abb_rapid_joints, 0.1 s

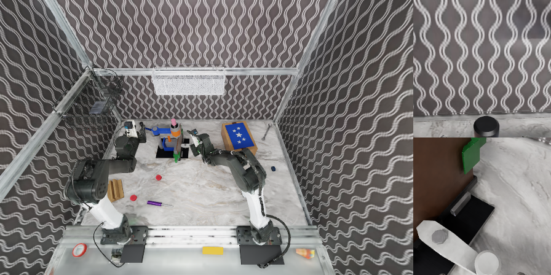R joints 33 122 72 17 0 0, 475 9 74, 70 47 -54, 55 -83 0, 47. L joints 1 102 43 60 3 -1, 495 305 211, 100 -3 1, -3 -100 0, 48. Camera -105 -61 883, 62 0 -79, 0 -100 1
T_ROB_R: MoveAbsJ [33.4,121.7,72.4,17.2,-0.4,-0.2], vmax, fine, tool0;
T_ROB_R: g_MoveTo 46.8;
T_ROB_L: MoveAbsJ [1.0,102.0,42.8,60.4,3.3,-0.8], vmax, fine, tool0;
T_ROB_L: g_MoveTo 47.8;

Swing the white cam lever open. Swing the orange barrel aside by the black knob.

T_ROB_R: MoveAbsJ [33.3,123.6,74.0,18.0,0.0,0.1], vmax, fine, tool0;
T_ROB_R: g_MoveTo 46.4;
T_ROB_L: MoveAbsJ [0.5,104.3,44.7,60.2,3.3,-0.8], vmax, fine, tool0;
T_ROB_L: g_MoveTo 47.1;
